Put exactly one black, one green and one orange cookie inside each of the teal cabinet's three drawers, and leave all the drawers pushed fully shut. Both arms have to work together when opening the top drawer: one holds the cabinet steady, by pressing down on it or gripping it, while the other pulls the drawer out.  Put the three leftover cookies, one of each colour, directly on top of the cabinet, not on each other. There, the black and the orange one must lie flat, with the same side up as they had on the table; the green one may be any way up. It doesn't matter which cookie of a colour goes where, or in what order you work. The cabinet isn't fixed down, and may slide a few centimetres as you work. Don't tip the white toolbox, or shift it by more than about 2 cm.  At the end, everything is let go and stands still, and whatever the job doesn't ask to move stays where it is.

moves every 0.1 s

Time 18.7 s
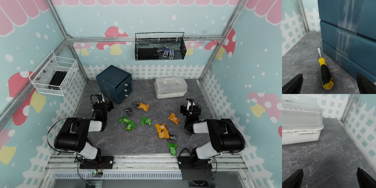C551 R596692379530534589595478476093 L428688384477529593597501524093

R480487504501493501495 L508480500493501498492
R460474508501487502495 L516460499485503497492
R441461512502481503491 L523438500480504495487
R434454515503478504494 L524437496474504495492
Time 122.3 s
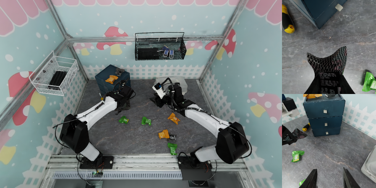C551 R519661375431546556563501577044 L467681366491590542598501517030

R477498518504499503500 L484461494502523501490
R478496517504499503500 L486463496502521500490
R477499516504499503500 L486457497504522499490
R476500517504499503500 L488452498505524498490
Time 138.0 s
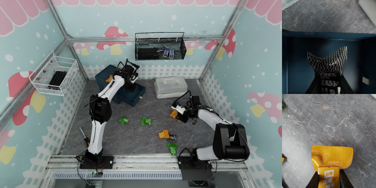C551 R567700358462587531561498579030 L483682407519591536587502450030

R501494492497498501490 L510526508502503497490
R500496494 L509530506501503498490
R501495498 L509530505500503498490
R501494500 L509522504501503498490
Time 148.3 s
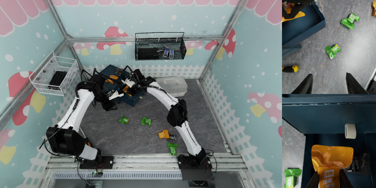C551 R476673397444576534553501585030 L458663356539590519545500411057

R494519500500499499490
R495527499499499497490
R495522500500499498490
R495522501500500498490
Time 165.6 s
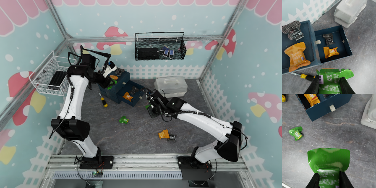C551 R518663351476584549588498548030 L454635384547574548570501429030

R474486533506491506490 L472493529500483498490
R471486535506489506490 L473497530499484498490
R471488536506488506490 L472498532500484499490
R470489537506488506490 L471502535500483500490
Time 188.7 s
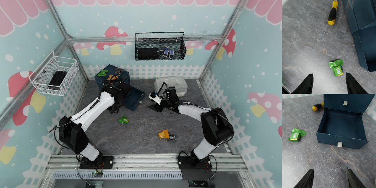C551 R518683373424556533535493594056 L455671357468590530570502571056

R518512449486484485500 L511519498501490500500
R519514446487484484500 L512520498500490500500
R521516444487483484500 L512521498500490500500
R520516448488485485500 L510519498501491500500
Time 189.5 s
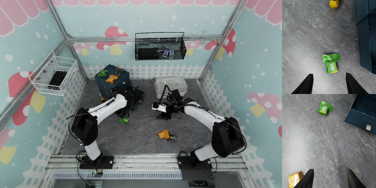C551 R528684351436576511508493599056 L467685355464590522557503582056

R522525445491485483500 L526536493500483497500
R522528445490486483500 L523533493500483497500
R519526454490490486500 L516524495500487498500
R518524459491491487500 L510513497500491498500
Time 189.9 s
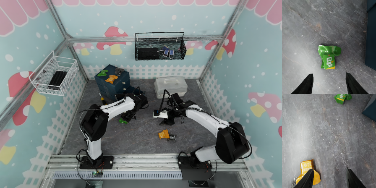C551 R532687341445583504495492600056 L473695354462591517547503588056

R516522463491492489500 L504504499501494498500
R515521464491493489500 L502500499501496499500
R514519466491494490500
R513518469491495491500
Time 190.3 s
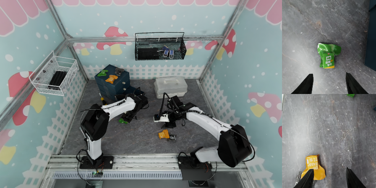C551 R535690337450586502489491599056 L474696354463591517544501590056

R512517471491495492500
R512517472491496492500
R511517472491496492500
R511516472491496492500
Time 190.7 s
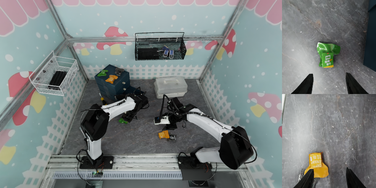C551 R536691334453588501486491599056 L475695354463591517543500590056

R510515474490497493500 L499501498
R510514476490498494500 L498501498
R509513478490498495500 L498501499
R508513479490498495500
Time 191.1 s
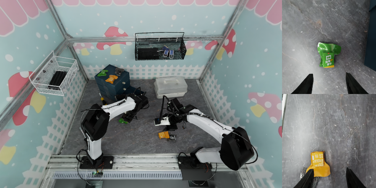C551 R536692333454589501484491598056 L474695353463591517543501590056

R508512479490498495500
R508512479490499495500
R507511481491499496500
R505508487493499497500
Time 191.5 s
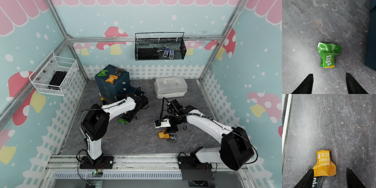C551 R538694329457590495483497598056 L474695353463591517543501590056

R502505493496500498500
R500502497
hold
hold
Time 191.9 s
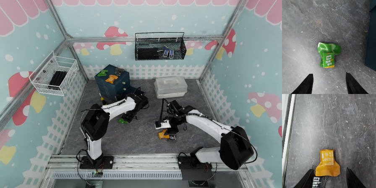C551 R539694328458591493482500598056 L474695353463591517543501590056

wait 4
R498511499 L497511501
R497523498500499501500 L495522501
R495531497 L493532502
R493532500 L493535505
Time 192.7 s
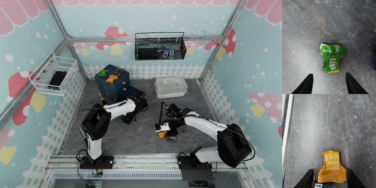C551 R539702325460591489482504598056 L472702352461591514543504590056

R490526504504499503500 L496531509
R489522507504499503500 L498527510503500497500
R489519508504500503500 L500524510503500497500
R489518508504500503500 L499523509503500497500
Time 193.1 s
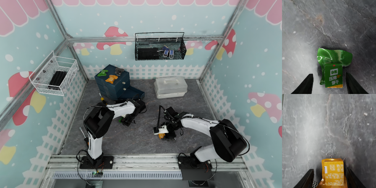C551 R537710324460591489480504598056 L470710353461591514543504590056

R491512507504501503500 L500516508502500498500
R493505507504501503500 L501509507502500498500
R495500507504501502500 L502504506502501498500
R497500504 L501501505
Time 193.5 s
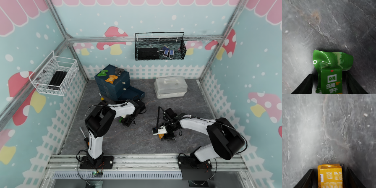C551 R536713325459591491481502598056 L470713354462591515543503590056

R498500503502500501495 L500501504502500499494
R499500503501500501495 L499501503501500499494
R499500502 L499501502
hold
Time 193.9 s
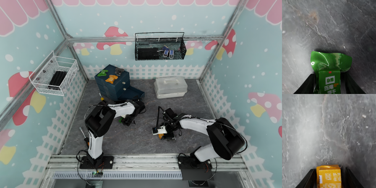C551 R535713326458590491481500598052 L470714354462591516543502590051

hold
hold
R501500500500500500491 L500499500501500499491
R501500500500500500491 L500499500501500500491
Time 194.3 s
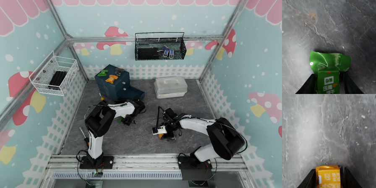C551 R535713326458590492481500598046 L470714355463591516543501590045

R501500500500500500495 L500499499500500500495
hold
hold
hold
R500500500500500500460 L500499499500500500460
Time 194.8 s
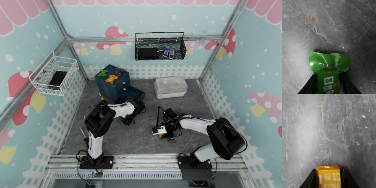C551 R535713326458590492481500598037 L470713355463591517543501590037

R500500500500500500460 L500499499500500500460
R500500500500500500471 L500500499499500500471
R500500500500500500471 L501500499499500500471
R500500500500500500471 L501500499500500500471
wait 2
R502487500 L502487498
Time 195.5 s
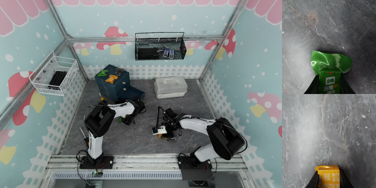C551 R535713326458590492481500598030 L470713355463591516543501590030

R505473501 L504474497
R507459502 L506460497
R507448505 L509448500
R505462501 L507458500
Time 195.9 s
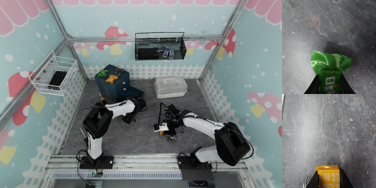C551 R537702328457590494482498598030 L472704354463592516544502590030

R505479495 L502474498
R504493492497498499490 L498489496
R502495495 L499494498
R499494499 L501494501
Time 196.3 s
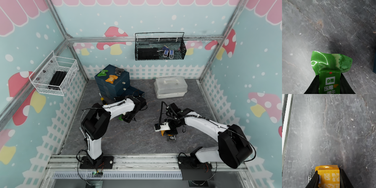C551 R538700326459591491481501598030 L472701353462591515543504590030

R498494500 L502494502
R498494501 L502495503
R497495502 L502496503
R498496502 L501497503
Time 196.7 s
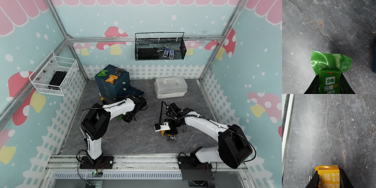C551 R538699326459591491481501598030 L472700353462591515543503590030

R498497501 L501497503
R499498501 L500498502
hold
hold
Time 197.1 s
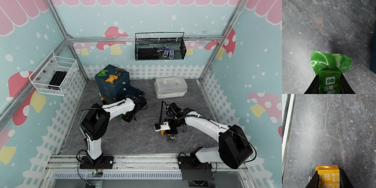C551 R538699326458590491480500598030 L472700354463592516543502590030

hold
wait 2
L501493513501502503490
L503485526502503505490
L505479536502504507490
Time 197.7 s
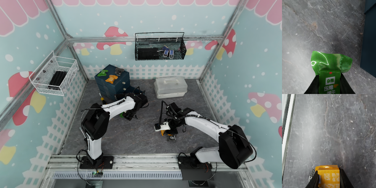C551 R538699326458590491480500598030 L475695359464591521544497590030

L502483538501505510490
L495487536499505513490
L493488535498506514490
L493492526497505512490
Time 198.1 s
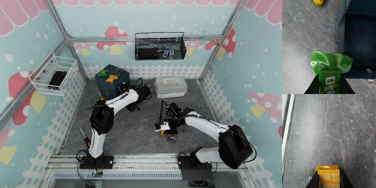C551 R538699326458590491480500598030 L478687372459587527547494588030

L494495527497505512490
L495497530498506513490
L497497539499506513490
L495500531498505512490
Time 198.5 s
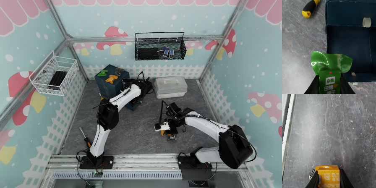C551 R538699326458590491480500598030 L479683383455583532551494586030

L494510531498505512490
L494520531497505512490
L496526537498506511490
L495537530496505506490
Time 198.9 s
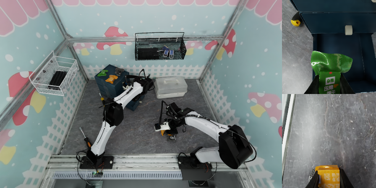C551 R538699326458590491480500598030 L480685392450579535555497584030

L493543520493504501490
L494545512492503496490
L497549508491502493490
L500551504491502491490
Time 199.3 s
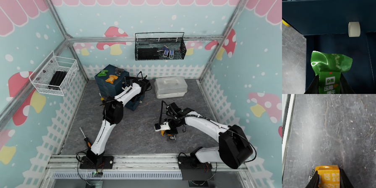C551 R538699326458590491480500598030 L476695395451582531556501583030

L502547504492502489490
L503543503493502489490
L504536505494502489490
L505525505496501491490
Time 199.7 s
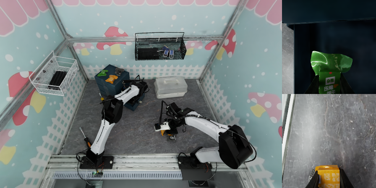C551 R538699326458590491480500598030 L476705395457587526556503583030

L505517504497501493490
L504514502498501495490
L503513501497501497490
L501513500497501498515
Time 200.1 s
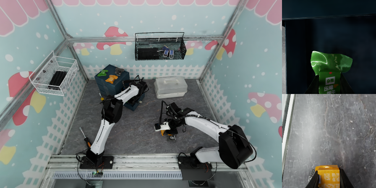C551 R538699326458590491480500598030 L477706396461588526556501583030

L501511501497501498515
L500510501498501498514
L500510500
L500509499
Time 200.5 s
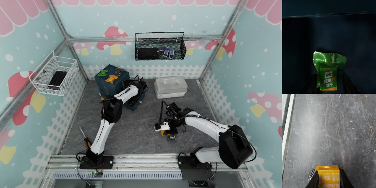C551 R538699326458590491480500598030 L477707396463589525557500582044

L500507498
L500505499
L501489499502500505500
L502473499505500509500
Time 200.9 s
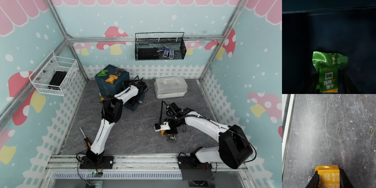C551 R538699326458590491480500598030 L477708396462589525557502582044

L503456500508500513500
R489488516500505501490 L500437497511501516500
R479475532499509503490 L494427491512502518500
R470465545499513505490 L475433474507505513505
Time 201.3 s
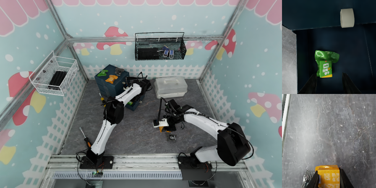C551 R534693333455589496484497599030 L479696396454582532560502580045

R468464547497515506490 L460433462503509506505
R480479526495512503490 L466441470503507501506
R481481525494512503490 L468438477505510495500
R479478528493513503490 L469448476503512493500
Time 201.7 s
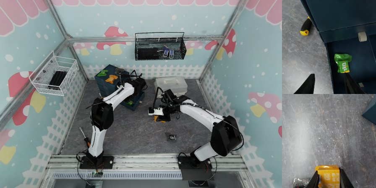C551 R526684346450587501496496600030 L468680384455582535566504575051

R475474534494514504490 L470465471498512495500
R475474534496513505490 L479467478500510494500
R479480528495513504490 L488473487502509495500
R486489516495509502490 L494484490501507497500
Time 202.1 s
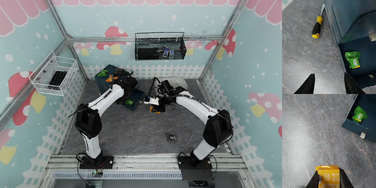C551 R518674359446584508508496600030 L460673377461585536573504568051

R486493516495509502490 L490483487500507496500
R485494516495508502490 L485478483500507495500
R481492522496509503490 L479475477500508495506
R479490525497509503490 L477474475501508495506
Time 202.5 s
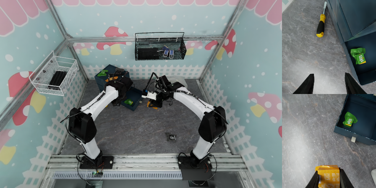C551 R514670366444582511517498599030 L455671372465587535577505564055

R477492527498510503490 L481479476501508495505
R474494531498511504490 L484485480500508496500
R473496534499512504490 L487487482500508496500
R479500526499510502490 L492489488500506497500
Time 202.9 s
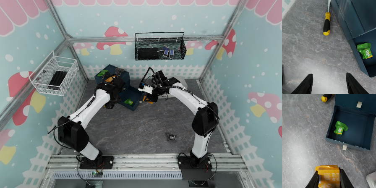C551 R507667375441580515526500597030 L449668365470589535581504559058

R479502529500510502490 L496489493502504498500
R477504532501511503490 L500490497503502498500
R472505540502512503490 L500491498503501498500
R478507531502510502490 L500490498503501498500
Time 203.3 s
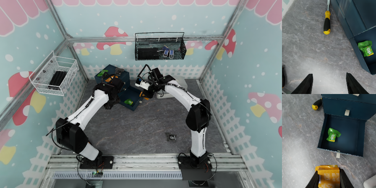C551 R501667385441578521534501594030 L448668364472590534582504556058

R478510532502510503490 L499490498503500498500
R477512533503511503490 L499491498503500499500
R472513541504513504490 L499493499
R477512532503510503490 L499496500
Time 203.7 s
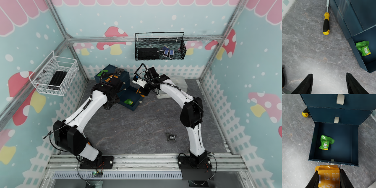C551 R495670394440576526542502591030 L448666364473589537583502556058

R477515531503510503490
R478516533504511503490
R475516537505511504490
R478517531504510503490
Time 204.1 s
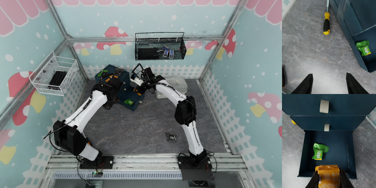C551 R490675402441574532549502587030 L448666363473589537583502556058

R481516526504509503490
R483512523504508502490
R483508522505507503490
R486505518504506502490
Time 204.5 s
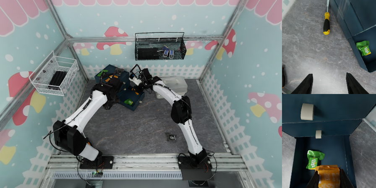C551 R487679408442573536554502584030 L448665364473589537583502556058

R488507514503505502490
R489507513503505501490
R488508513503504501490
R488509513503504501490
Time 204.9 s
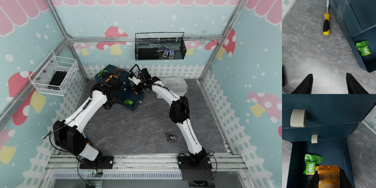C551 R485680411442571539557502582030 L448665364473589537583502556058

R488510512503504501490
R489510511503504501490
R489508510503504501490
R490506509503503501490
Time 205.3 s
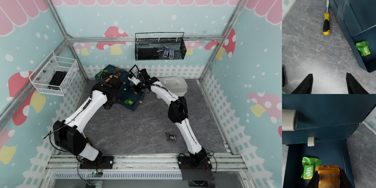C551 R484682413442571540558502581030 L448665364473589537583502556058

R491504507503503501490
R492503506503502500490
R493503505503502500490
R493504505503502500490
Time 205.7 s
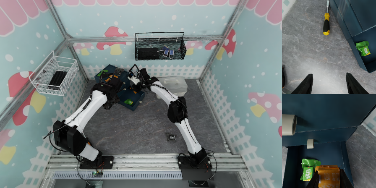C551 R484681413442571541559501581030 L448665364473589537583502556058

R494506504
R494506503
R496506503
R499503502
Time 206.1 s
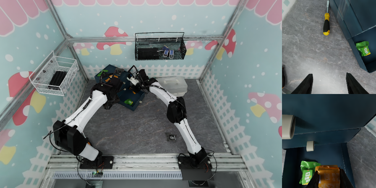C551 R482683414443570542560500580030 L448665364473589537583502556058

R500500502
R501498501
hold
hold
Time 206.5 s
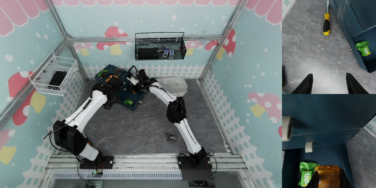C551 R482683414443570543560499580030 L448665364473589537583502556058

hold
R500510498499497499490
R498520497498495498490
R498530497497494497490
R498538498496494496490
R498541499496495496490
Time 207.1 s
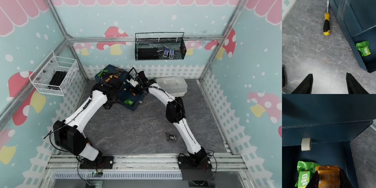C551 R481690414444573540558500582030 L448665364473589537583502556058

R499538500497496496490
R498530502498497497490
R498524503499498498490
R497520504500498498490
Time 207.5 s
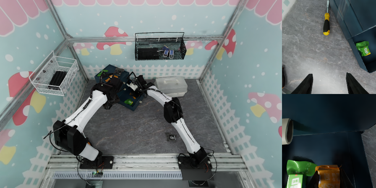C551 R481702414446576536557501582030 L448665364473589537583502556058

R498518503500498498490
R498509503
R499503502
R499498501
